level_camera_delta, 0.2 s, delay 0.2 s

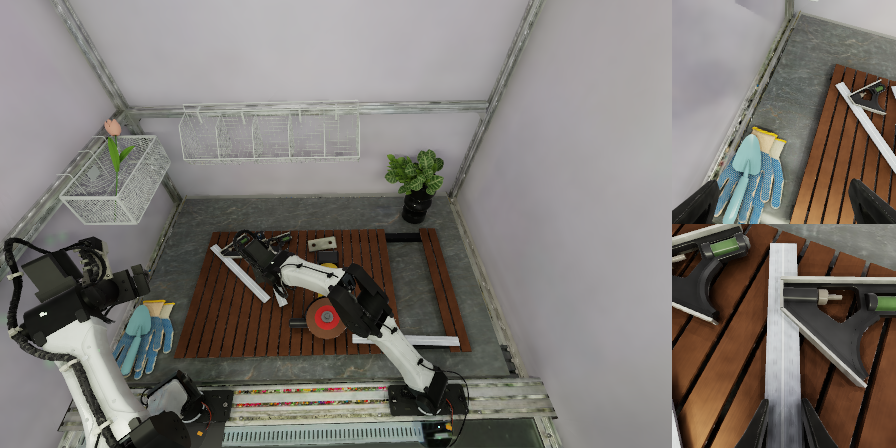R -223 836 508, -27 77 58, 91 0 42, 25. L -499 613 328, -25 72 65, 93 0 36, 94. Camera 883, 0 77 63, 100 0 0

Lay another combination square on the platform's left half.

R500499504502502500489 L500500500500500500501
